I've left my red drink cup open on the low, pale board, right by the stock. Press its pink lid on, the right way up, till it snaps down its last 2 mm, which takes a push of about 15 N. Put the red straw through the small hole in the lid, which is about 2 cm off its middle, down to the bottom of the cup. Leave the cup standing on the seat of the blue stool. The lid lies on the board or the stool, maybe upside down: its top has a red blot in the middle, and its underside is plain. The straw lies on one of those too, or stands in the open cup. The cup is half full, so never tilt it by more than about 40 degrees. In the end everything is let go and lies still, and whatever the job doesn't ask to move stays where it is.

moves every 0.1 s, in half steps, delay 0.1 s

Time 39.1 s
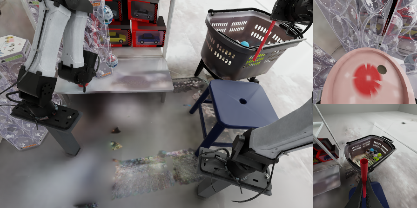C551 R600555392522545586597499475009 L415646414456549575587502549078

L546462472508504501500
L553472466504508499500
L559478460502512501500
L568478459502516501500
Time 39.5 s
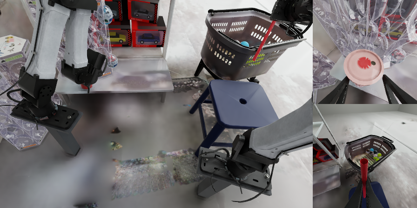C551 R600555392522545586597499475009 L426640410464547581591500541075

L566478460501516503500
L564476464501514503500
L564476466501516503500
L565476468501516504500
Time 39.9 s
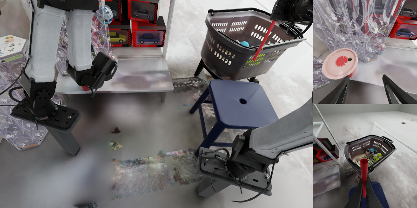C551 R600555392522545586597499475009 L440637404477547585596499527075

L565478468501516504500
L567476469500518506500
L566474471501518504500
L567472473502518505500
